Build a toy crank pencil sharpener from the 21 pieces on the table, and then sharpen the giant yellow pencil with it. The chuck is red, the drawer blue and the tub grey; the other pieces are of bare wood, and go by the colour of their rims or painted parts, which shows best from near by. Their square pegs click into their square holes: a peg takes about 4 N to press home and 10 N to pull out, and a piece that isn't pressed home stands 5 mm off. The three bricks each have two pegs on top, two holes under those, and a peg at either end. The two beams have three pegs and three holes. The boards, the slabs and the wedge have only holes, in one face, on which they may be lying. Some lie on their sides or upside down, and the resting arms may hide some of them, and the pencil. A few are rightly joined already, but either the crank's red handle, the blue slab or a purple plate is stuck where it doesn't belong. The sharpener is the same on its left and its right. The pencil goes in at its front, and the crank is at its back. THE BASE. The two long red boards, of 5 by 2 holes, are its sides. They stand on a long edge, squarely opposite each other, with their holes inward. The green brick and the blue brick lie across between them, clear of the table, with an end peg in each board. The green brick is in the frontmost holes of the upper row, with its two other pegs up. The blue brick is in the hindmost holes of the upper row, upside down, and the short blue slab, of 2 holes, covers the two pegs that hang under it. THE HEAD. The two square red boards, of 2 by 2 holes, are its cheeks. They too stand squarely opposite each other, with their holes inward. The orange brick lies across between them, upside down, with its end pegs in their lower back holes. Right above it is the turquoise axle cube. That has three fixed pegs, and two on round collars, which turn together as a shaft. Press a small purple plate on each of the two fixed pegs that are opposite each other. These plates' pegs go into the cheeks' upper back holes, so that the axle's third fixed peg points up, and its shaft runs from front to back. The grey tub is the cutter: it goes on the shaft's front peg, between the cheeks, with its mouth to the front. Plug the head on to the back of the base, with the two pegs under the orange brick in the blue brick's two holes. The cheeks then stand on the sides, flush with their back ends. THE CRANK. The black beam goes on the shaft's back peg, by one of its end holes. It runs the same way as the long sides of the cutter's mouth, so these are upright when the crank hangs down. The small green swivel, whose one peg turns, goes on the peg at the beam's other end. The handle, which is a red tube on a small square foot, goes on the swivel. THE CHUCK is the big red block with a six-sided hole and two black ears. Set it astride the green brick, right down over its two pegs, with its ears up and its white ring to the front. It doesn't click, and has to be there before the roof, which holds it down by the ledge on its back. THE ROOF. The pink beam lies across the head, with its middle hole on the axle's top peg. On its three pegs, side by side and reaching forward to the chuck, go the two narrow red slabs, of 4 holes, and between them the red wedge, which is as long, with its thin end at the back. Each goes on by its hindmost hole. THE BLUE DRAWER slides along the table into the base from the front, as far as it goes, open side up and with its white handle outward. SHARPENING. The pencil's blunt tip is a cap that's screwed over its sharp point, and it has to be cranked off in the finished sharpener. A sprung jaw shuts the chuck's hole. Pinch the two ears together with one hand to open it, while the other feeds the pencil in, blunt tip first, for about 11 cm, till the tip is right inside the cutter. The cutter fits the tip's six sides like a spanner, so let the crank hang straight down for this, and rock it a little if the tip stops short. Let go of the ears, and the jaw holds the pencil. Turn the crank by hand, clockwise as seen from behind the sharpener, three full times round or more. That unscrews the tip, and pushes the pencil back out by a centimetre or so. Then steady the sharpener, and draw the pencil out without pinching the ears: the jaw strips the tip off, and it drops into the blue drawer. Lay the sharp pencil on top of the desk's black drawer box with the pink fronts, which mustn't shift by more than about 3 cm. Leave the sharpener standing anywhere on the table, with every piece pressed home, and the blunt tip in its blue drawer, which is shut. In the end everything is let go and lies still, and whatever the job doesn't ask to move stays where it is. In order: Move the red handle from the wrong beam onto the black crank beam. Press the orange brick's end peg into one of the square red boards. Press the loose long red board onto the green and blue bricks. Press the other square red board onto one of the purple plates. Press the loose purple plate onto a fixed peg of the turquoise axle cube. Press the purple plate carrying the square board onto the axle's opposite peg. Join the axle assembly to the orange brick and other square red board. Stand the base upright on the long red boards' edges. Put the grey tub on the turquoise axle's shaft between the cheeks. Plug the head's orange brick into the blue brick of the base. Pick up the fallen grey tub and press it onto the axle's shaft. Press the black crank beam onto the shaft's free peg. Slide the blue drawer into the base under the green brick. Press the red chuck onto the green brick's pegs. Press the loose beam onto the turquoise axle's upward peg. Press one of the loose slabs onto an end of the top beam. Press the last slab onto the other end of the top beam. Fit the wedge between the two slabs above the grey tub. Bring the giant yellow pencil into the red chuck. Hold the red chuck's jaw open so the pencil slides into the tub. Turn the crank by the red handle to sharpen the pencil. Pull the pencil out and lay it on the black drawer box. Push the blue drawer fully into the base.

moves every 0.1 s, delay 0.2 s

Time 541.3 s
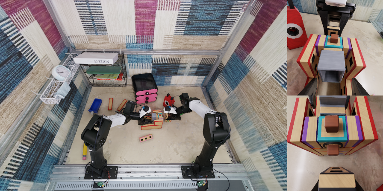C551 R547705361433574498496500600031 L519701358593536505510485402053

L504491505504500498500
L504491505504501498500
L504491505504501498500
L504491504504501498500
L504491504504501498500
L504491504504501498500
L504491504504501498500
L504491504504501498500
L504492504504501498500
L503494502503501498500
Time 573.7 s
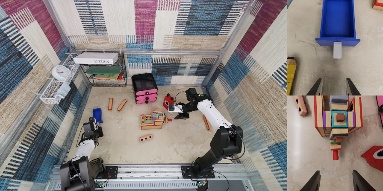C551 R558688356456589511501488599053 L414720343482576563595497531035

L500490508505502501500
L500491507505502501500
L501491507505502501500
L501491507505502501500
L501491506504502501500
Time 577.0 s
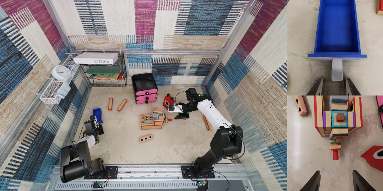C551 R558688356456589511501488599053 L411725351482573566595497530035

L500500507
L500500504
L501499503
L501500503
L501500502
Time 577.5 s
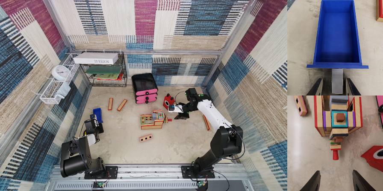C551 R558688356456589511501488599053 L411725354481571568596498529035

L501500503
L501500503
L501500502
L501500502
L501500502
L501500502
L501500502
L500500502
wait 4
L500500500500500500465
L500500500500500500465
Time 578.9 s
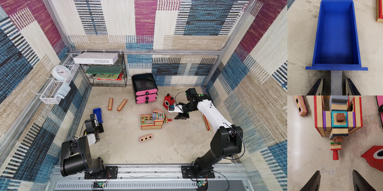C551 R558688356456589511501488599053 L411725354481571568596497529035

L501500500500500500485
L500500500500500500487
L500500500500501500487
L500500500500500500487
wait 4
L500489501
L499479503
L501459503499502500490
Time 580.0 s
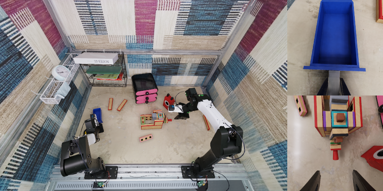C551 R558688356456589511501488599053 L411725354481571568595497530014

L502442503499504501490
L508431505496513503490
L515434503491522504490
L530460496482539505490
L543483490476553505490
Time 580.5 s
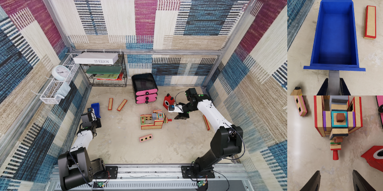C551 R558688356456589511501488599053 L411706358483572568597499526014

L553507485475565503490
L559518483477572500490
L561520483487576494490
L562514485495578489490
L560515489505576482490
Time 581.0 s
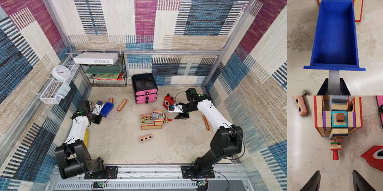C551 R558688356456589511501488599053 L424701359516588545593502463014

L559518492512573476490
L550527493514557475490
L541531494515543477490
L535524495514528481490
L532519496513519484490
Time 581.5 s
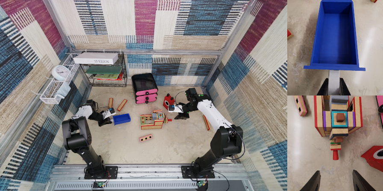C551 R558688356456589511501488599053 L443715357557582511535488407014

L532510497510512487490
L531503499507508490490
L527499498504504492490
L524497497502502493490
L517496495500500493490
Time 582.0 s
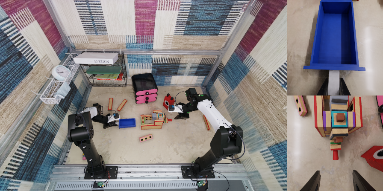C551 R558688356456589511501488599053 L453723357567574506513496401014

L512495495499499494490
L508494495499499494490
L507494495499500494490
L507494494499500494490
L507494494499500494490
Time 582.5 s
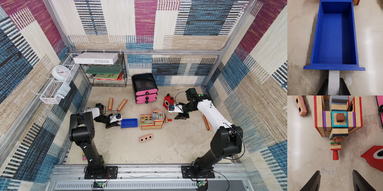C551 R558688356456589511501488599053 L456724357568573507512498401014

L507494494499500494490
L507494494499500494490
L507494494499500494490
L507494494499500495490
L506495495499500496490
L504495497
L503495498
L503495498
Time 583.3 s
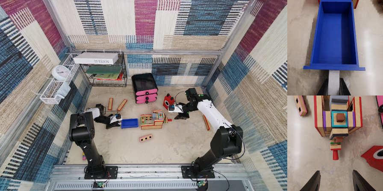C551 R558688356456589511501488599053 L457724356570571506512496401014

L503495498
L502495498
L502495498
L502495498
L502496498
L502496498
L502496498
L502496498
L502496498
L502496498
L502496498
L502496498
L501497499
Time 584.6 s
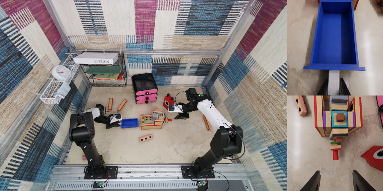C551 R558688356456589511501488599053 L457723356571570506512496401014

L501498499
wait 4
L503500501
L506501502501501502490
L508502503501502502490
L507502505502502503490
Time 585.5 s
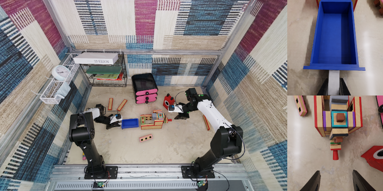C551 R558688356456589511501488599053 L458723355571570506512496401014

L503503506502500503490
L499502506502499503490
L497502506502499503490
L496503505502499503490
L496503504501499503490
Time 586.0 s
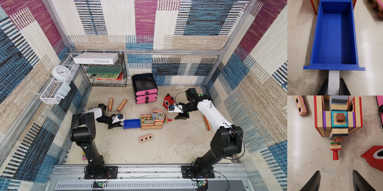C551 R558688356456589511501488599053 L462723355571570504509496401014

L496503504501500503490
L496503504501500503490
L496503504501500503490
L496503504501500503490
L496503504501500503490
L496503504501500503490
L496503504501500503490
L496503504501500503490
L497502504
L498501504
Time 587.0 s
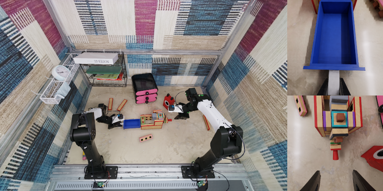C551 R558688356456589511501488599053 L461723355571571504510496401014

L498501503
L499501503
L499501503
L499500503
L499500503
L499500503
L499500503
L499501503
L499501503
L499501502
L499501502
L499501502
L499501502
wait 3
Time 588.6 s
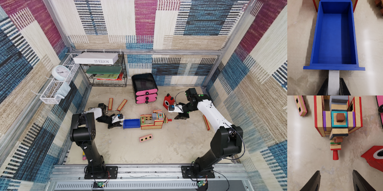C551 R558688356456589511501488599053 L461723356570572504510497401014

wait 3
L503502500
L506502500
L509502499
L510502498499499499490
L510503498
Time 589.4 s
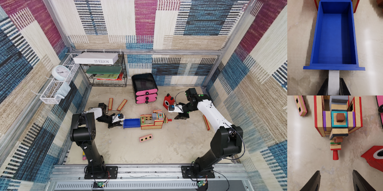C551 R558688356456589511501488599053 L461723357569572505509498400014

L510503497
L514503496
L516503496499499498490
L517502496
L517501497499499497490
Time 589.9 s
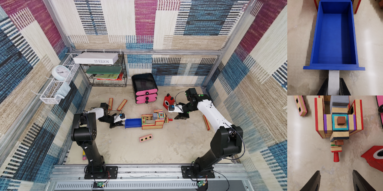C551 R558688356456589511501488599053 L464724357569572505510497401014

L512499498500499497514
L506499497499499498508
L503499497499499498506
L503499496
L503499496
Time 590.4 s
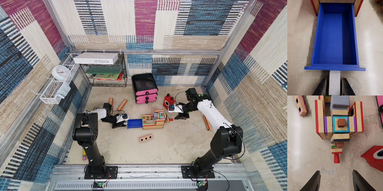C551 R558688356456589511501488599053 L468725357569572505510497401023

L503499496
L503499496
L509499496
L516499497
L520498499
L520498501
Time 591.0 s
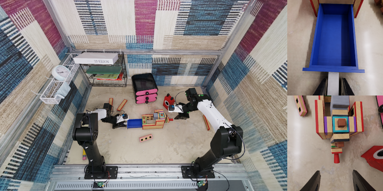C551 R558688356456589511501488599053 L469725357570571504510496401022

L519498503
L518498504
L518499504
L518499505
L518499505
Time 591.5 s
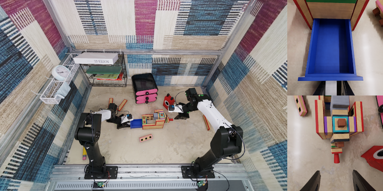C551 R558688356456589511501488599053 L478725356571570503509495401022

L517499506502498501500
L517500506502498501500
L517501506502498502500
L517502506502498502500
L517502506502498502500
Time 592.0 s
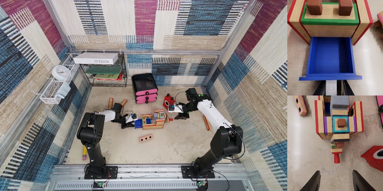C551 R558688356456589511501488599053 L487724356572569502509494401022

L516503506502497503500
L516504507502497503500
L513504507501497503500
L509505507501497503500
L505505507501498503500
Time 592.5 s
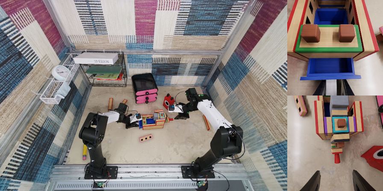C551 R558688356456589511501488599053 L495723356573569503509495400022

L504505508502498503500
L502505508502499503500
L501505508502499503500
L500505507502499503500
L499506507502499503500
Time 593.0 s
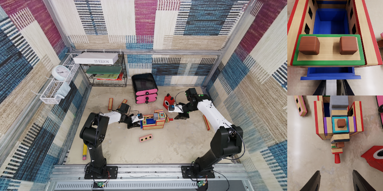C551 R558688356456589511501488599053 L497723356573569503510495401022

L499506507502499503500
L499506507502499502500
L499506507502499503500
L499505507502499503500
L499506507502499503500
L499506507502499503500
L499506507502499503500
L499505508502499503500
L499506507502499503500
L499505507
L499503507
L499503507
L499503507
